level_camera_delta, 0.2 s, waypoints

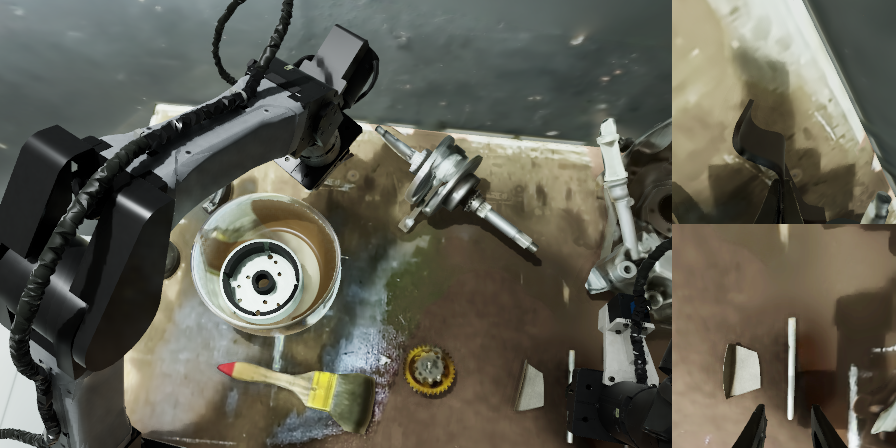R 287 637 35, 4 98 20, 98 0 -18, 34. L -16 651 349, 8 96 28, 65 -26 71, 4. Camera 700, 0 93 36, 100 0 0

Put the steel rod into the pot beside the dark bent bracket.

R501500500500500500499 L477451481503541517496
